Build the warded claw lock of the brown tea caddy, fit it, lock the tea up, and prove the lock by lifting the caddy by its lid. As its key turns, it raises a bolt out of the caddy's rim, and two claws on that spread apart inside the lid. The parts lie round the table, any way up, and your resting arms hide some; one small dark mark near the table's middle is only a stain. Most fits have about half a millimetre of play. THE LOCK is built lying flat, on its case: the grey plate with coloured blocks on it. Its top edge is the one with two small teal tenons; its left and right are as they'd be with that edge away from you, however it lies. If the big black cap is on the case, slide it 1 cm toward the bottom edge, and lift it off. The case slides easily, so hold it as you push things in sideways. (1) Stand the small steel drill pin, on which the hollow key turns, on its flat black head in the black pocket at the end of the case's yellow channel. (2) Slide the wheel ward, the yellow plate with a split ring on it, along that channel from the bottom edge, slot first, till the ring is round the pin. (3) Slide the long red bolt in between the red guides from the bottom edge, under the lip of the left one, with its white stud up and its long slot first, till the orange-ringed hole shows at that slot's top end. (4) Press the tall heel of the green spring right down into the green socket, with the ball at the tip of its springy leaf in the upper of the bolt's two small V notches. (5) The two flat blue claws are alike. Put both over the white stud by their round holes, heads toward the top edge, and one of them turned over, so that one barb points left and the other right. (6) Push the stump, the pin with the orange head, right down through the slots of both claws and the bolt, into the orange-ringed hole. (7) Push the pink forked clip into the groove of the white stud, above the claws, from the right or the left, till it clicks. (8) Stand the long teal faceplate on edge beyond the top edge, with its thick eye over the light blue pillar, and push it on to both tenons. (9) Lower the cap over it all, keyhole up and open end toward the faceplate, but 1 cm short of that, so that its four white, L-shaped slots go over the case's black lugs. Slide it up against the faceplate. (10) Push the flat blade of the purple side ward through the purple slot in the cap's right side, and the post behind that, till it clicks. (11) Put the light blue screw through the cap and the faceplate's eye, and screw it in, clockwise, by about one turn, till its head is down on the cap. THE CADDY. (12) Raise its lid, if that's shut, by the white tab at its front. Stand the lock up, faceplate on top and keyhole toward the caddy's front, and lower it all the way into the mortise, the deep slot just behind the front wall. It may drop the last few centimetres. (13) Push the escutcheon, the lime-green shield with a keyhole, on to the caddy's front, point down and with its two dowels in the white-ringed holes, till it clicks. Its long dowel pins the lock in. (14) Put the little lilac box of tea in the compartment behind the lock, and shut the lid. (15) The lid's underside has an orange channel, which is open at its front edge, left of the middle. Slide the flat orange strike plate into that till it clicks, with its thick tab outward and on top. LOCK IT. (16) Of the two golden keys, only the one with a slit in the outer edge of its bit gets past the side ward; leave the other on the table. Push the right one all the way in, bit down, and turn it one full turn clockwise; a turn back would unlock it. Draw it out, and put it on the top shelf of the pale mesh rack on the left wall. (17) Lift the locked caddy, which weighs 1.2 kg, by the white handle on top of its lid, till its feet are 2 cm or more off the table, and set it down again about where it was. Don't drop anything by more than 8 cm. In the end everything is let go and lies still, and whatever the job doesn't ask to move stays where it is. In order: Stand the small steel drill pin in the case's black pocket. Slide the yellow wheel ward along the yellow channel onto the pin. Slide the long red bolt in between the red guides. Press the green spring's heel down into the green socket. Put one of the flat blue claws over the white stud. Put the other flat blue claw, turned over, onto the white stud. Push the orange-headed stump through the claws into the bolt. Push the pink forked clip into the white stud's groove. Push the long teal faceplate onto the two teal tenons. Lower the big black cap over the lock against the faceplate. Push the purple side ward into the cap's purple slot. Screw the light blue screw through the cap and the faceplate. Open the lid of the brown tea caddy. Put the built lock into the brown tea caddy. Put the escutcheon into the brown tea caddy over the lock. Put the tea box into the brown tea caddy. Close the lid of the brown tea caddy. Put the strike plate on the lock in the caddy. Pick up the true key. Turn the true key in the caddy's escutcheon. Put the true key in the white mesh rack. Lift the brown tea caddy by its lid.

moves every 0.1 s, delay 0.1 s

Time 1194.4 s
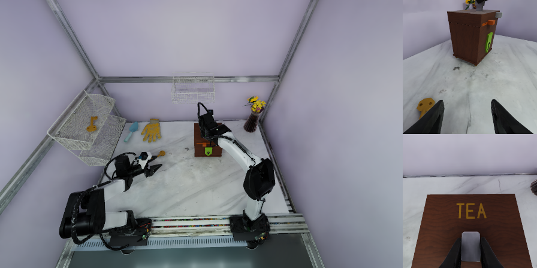C552 R514668391499571571600500501022 L442692352578526557559499419059

R499508497497499499490
R499506498
R500504499499500499490
R500504499
R500504499
R501504499499500499524
R501504499499500499524
R501504499498500499520
R505512491494500496500
R507516489492500495500
R507517488492500495500
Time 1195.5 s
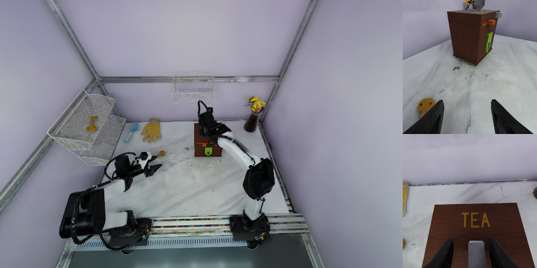C552 R512665394497566575600503501044 L442692353578526557559499419059

R507516488492500495500
R506515489493500496500
R505512492494500497500
R504509494496500498500
R502506496
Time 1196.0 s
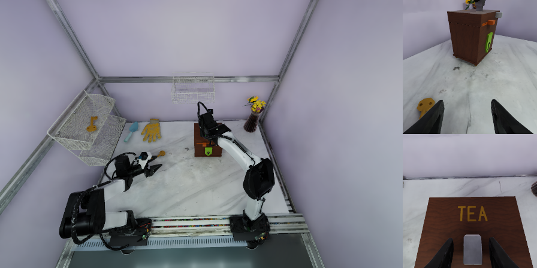C552 R514668392499570571600500501044 L442692353578526557559499419059

R501504498
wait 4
R499498501
R499499501
R499498501
R499498501
R499498501
R499498501
R499498501
R500498501
R500498501
hold
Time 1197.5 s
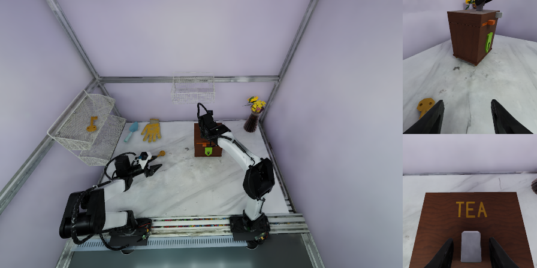C552 R514670391499571570600499502044 L442692353578526557559499419059

hold
R499497498
R499495496
R500485490501500500500
R502476485502501501500
R502461477
R503446471
R518448460503495503500
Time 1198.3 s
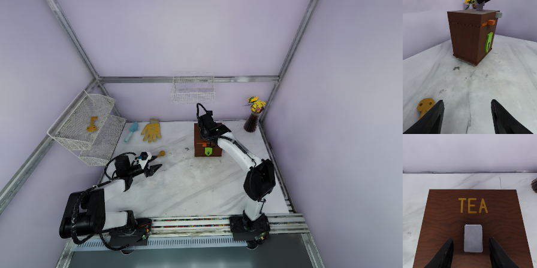C552 R513665387498572570600500503044 L442692353578526557559499419059

R535461449502489504500
R549490439502481504500
R551509440504476504500
R541526446509472503500
R529529454514469503500
